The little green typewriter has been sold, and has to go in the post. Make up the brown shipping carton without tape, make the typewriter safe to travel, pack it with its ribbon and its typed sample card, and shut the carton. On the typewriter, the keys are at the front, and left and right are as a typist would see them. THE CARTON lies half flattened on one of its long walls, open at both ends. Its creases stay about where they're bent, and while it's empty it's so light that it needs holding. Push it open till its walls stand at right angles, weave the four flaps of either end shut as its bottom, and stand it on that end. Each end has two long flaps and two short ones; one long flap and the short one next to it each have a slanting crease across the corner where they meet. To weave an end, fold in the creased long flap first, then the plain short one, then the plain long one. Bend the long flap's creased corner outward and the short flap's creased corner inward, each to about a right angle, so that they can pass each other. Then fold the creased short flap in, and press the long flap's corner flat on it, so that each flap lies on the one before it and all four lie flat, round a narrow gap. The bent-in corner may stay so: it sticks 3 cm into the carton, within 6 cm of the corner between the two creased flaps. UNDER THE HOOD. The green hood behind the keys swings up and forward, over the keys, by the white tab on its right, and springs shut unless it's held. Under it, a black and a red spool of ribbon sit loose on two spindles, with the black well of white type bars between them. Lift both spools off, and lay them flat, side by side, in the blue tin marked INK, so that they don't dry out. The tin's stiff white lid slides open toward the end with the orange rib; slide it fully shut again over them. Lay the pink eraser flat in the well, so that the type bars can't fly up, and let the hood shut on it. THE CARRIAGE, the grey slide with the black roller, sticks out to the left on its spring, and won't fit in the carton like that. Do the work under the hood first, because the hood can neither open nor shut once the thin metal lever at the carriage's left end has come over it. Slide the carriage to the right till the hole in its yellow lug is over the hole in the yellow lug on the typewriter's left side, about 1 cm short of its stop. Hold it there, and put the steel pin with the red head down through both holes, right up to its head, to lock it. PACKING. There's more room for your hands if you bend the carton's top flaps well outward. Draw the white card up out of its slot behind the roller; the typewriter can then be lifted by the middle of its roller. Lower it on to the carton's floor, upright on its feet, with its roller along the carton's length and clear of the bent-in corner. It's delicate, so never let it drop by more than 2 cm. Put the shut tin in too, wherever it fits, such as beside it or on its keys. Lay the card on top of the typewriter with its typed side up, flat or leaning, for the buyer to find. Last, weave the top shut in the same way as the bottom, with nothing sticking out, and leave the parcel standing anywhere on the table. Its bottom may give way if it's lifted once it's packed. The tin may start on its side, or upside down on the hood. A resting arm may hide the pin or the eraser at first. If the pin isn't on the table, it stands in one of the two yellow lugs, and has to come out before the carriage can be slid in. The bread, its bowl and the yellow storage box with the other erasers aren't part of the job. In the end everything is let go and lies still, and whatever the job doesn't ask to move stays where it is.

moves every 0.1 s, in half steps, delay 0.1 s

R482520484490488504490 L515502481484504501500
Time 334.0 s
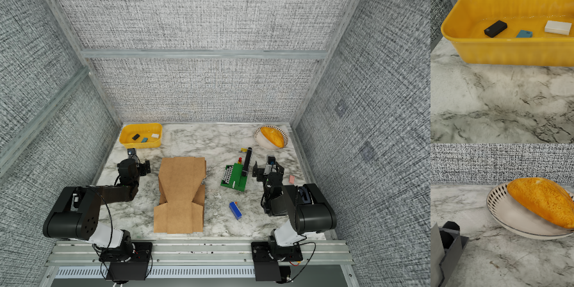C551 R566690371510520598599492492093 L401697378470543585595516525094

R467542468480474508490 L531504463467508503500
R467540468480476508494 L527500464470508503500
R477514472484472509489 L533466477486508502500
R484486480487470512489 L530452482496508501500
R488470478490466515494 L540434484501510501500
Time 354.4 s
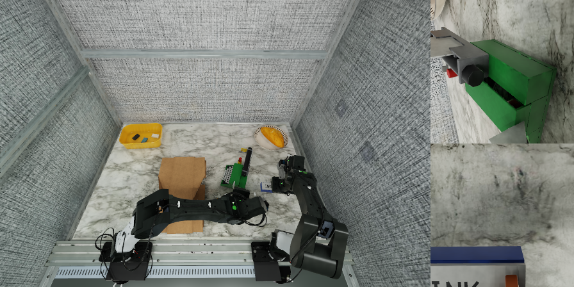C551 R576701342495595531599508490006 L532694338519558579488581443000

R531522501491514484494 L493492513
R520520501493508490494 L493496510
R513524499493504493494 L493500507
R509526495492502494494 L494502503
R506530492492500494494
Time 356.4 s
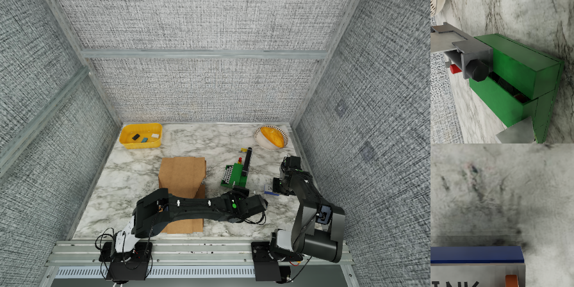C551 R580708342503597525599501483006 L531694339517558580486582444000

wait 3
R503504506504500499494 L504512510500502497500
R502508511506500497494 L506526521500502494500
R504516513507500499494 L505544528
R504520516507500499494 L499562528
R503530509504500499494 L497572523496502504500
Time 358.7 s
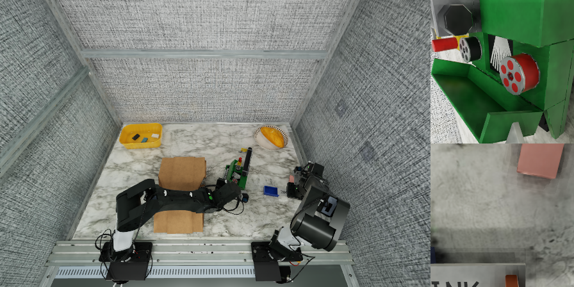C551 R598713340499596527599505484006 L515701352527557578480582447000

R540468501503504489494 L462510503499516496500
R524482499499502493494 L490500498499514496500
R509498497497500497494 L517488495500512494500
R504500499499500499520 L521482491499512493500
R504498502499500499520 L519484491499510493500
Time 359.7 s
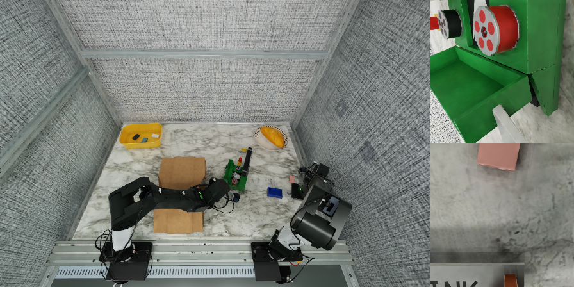C551 R602712338504597524599500484025 L509704354529558577476582447000

R482460487496494504500 L509490495499506496500
R477442497499488499500 L504490496
R479430509503482492500 L502494496
R464440517503474492506
R451458518499468493506 L494502500
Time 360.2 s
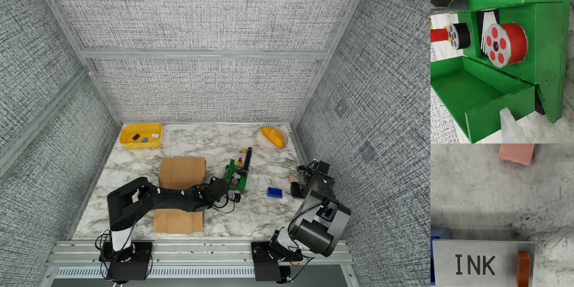C551 R598705338503597524600499492027 L511703353533557575477582447000

R442470514495466494505 L494504500
R437474512495464494500 L494504500
R440472515496464493500 L494502500
R442470517497464494500 L496504498
R443474518496466496505 L496504498
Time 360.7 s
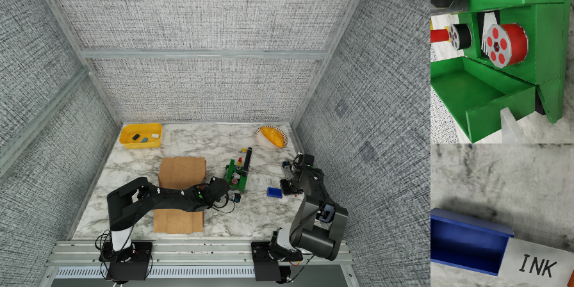C551 R584703341500598519598497517031 L511703353533557575477582447000

R442478517493466496505 L496504498
R442480517493466496500 L496502498
R440482515493464496500
R440482512493464496500
R442480514493464496500
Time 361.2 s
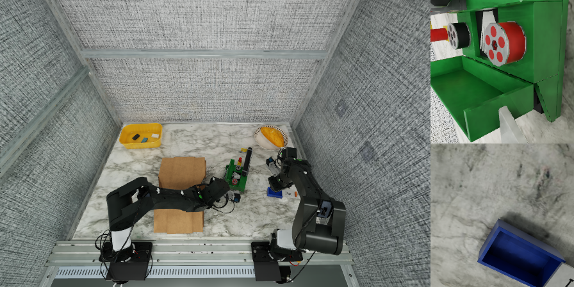C551 R571700344498599515591496541036 L511703353532557575477582447000

R440478515493464496506
R440480515493466496506
R440480512493464496505
R440480510493464496500
R440480510492464494500
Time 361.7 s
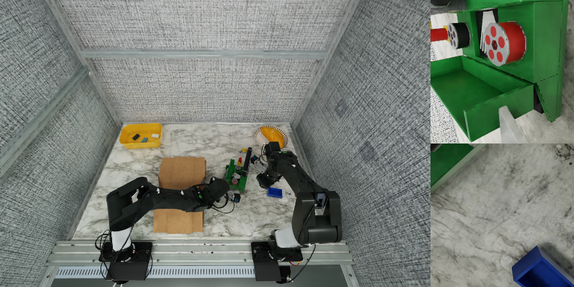C551 R558698347496599511578496563042 L511703353532557575477582447000

R439480511492464494500
R439482511492464494500
R440482510492462494500
R442482508490462495500
R442482505490462495500
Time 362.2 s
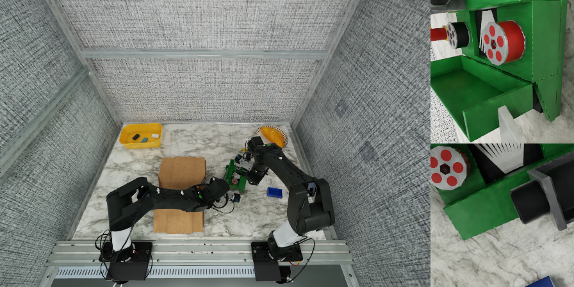C551 R545695350497600506559497580042 L511703353532558575477582447000

R442482505490462495500
R442484503489462494500
R462486500492472494500
R469490499493476496500
R473490498493478496500
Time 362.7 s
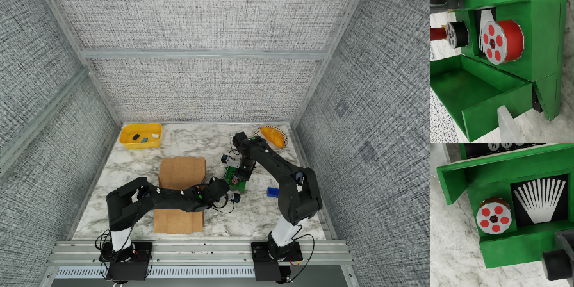C551 R534693353499600502541499591042 L511703353532558575477582447000

R467490500493478496500
R473492501494482497500
R482500498496488498500
R489504497496492498500
R487508501496494498500
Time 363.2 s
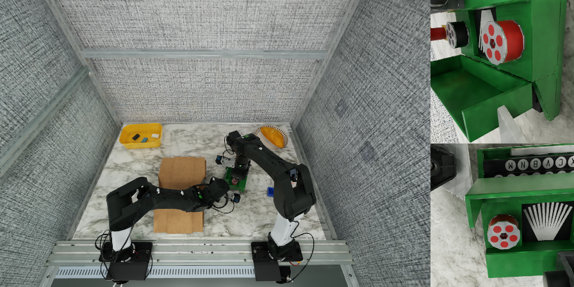C551 R530693353500600501532499595042 L511703353532558575477582447000

R483510502497494500500
R483510505
R481506509
R484504507
R489502505
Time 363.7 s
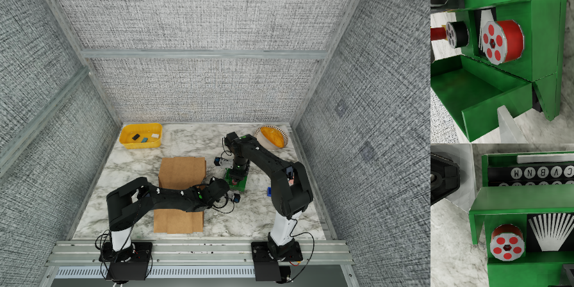C551 R528696354501600499529501596042 L511703353532558575477582447000

R490498504
R491496503
R491496503
R491496503
R493496501
R496498501
